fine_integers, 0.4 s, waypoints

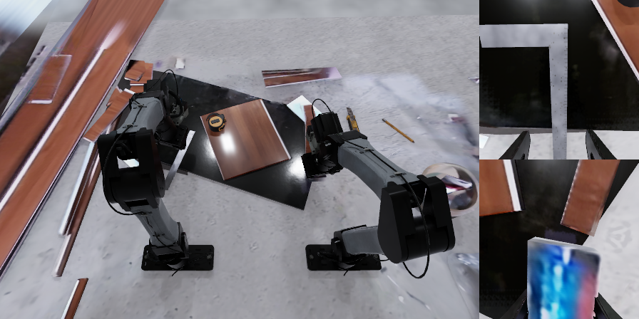R 255 -174 67, 26 4 -97, 20 -98 2, 51. L 338 259 83, 15 -6 -99, -30 -95 1, 53. Camera -165 38 874, 49 2 -87, 0 -100 -2
25473,-17426,6735,-30890,-3180,-4073,5121,33814,25922,8336,30632,-4706,2448,5264

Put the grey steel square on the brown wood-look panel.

32360,-9505,7707,-30441,-4477,-4499,4570,33917,25933,7430,30664,-4686,2415,5250
